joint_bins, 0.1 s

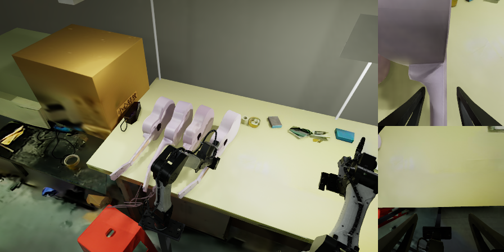R joints -14 78 97 -85 -7 -12, 271 -348 298, 43 2 -90, -1 -100 -2, 94. L joints -17 99 47 9 -1 -4, 418 173 59, 70 -20 -68, -24 -97 4, 57. Camera -387 12 1136, 66 25 -71, 36 -93 0

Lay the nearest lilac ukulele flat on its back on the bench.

128 128 128 128 128 128 255 127 129 129 124 124 130 158
